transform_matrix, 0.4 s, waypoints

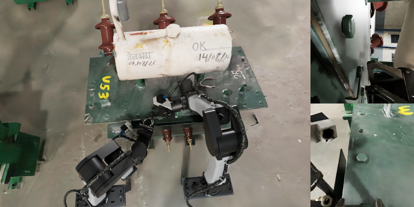R 341 -34 23, -2 92 -39, 100 -2 -9, 33. L 296 -11 18, 90 -39 -19, 17 -8 98, 92. Camera 58 -22 803, 38 -2 -92, -10 -100 -1
right matrix: 0.091 0.996 -0.020 0.341 0.390 -0.017 0.921 -0.034 0.916 -0.091 -0.390 0.023; gripper: 0.033
left matrix: 0.398 0.173 0.901 0.296 0.918 -0.079 -0.390 -0.011 0.004 0.982 -0.190 0.018; gripper: 0.092

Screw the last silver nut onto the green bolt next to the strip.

right matrix: 0.078 0.997 0.003 0.343 0.511 -0.042 0.858 -0.035 0.856 -0.066 -0.513 0.002; gripper: 0.034
left matrix: 0.397 0.172 0.902 0.296 0.918 -0.077 -0.389 -0.011 0.003 0.982 -0.189 0.019; gripper: 0.093
